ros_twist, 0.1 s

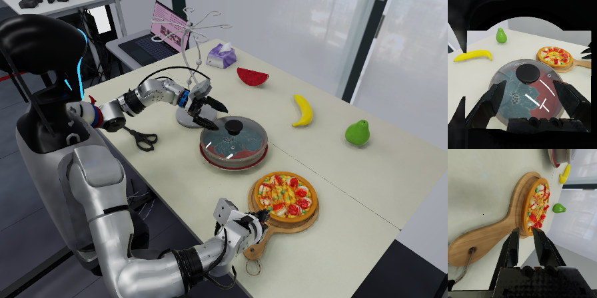R 259 -320 54, 79 14 -60, 59 10 80, 22. L 386 -34 123, 45 -81 -38, -87 -49 1, 82. Camera -75 -530 666, 49 51 -70, 72 -69 0

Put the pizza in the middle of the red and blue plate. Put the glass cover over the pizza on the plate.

right_twist: {linear: {x: 0.054, y: 0.008, z: -0.034}, angular: {x: 0.00, y: 0.00, z: 0.00}}
right_gripper: {position: 0.021}
left_twist: {linear: {x: 0.030, y: -0.071, z: -0.018}, angular: {x: -0.03, y: -0.04, z: 0.04}}
left_gripper: {position: 0.082}
